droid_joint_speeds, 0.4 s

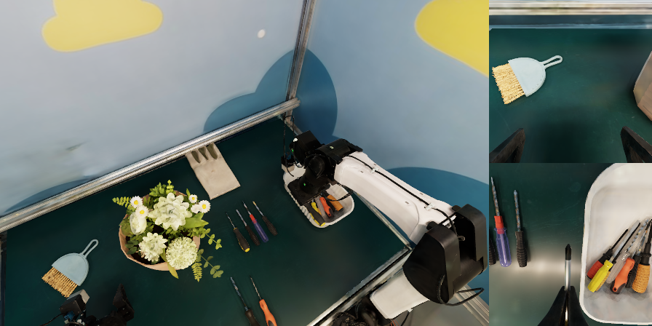R joints -1 99 83 -66 -1 -2, 346 -313 129, 13 0 -99, 1 -100 0, 4. L joints 0 88 22 42 3 -1, 381 295 74, 90 -6 -43, -5 -100 3, 92. Camera 155 2 762, 50 -29 -82, -50 -87 1

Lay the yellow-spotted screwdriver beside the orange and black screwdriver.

[0.24, -0.21, -0.28, 0.10, 0.01, 0.26, 1.00, 0.00, 0.00, 0.00, 0.00, 0.00, 0.00, 0.00]
